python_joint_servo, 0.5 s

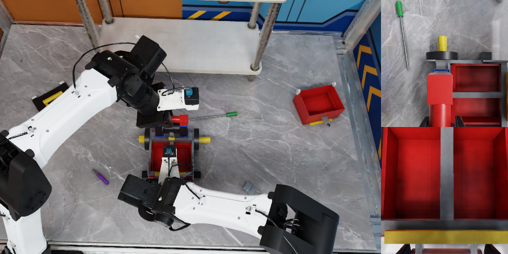R joints 70 102 65 -41 28 65, 195 -3 46, 50 0 -87, 3 -100 2, 68. L joints -34 114 105 -65 22 51, 330 5 155, 0 -46 -89, -100 -2 1, 23. Camera -43 -40 890, 43 -1 -90, 2 -100 2
right.servo_j([1.219, 1.778, 1.126, -0.710, 0.483, 1.137])
right.gripper.move(0.068)
left.servo_j([-0.593, 1.983, 1.834, -1.137, 0.387, 0.898])
left.gripper.move(0.023)

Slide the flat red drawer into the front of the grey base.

right.servo_j([1.219, 1.773, 1.133, -0.724, 0.470, 1.145])
right.gripper.move(0.089)
left.servo_j([-0.594, 1.983, 1.845, -1.147, 0.383, 0.894])
left.gripper.move(0.044)
